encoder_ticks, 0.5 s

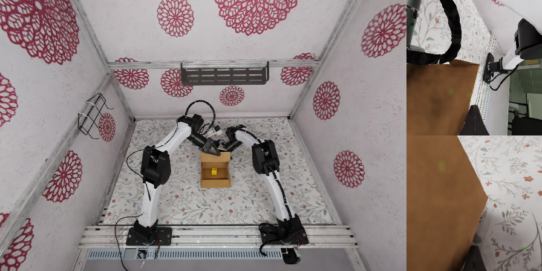R joints 20 151 125 -78 -59 -92, 383 -10 38, -40 76 -51, 92 35 -20, 0. L joints -25 128 118 -78 62 21, 326 -18 191, -38 -79 -48, -54 -23 81, 0. Camera -126 41 891, 63 1 -78, -1 -100 -2
2278,3765,3469,1162,1379,1005,0,1764,3508,3386,1162,2751,2289,0

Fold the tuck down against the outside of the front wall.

2276,3757,3466,1147,1371,999,0,1778,3529,3414,1137,2783,2268,0
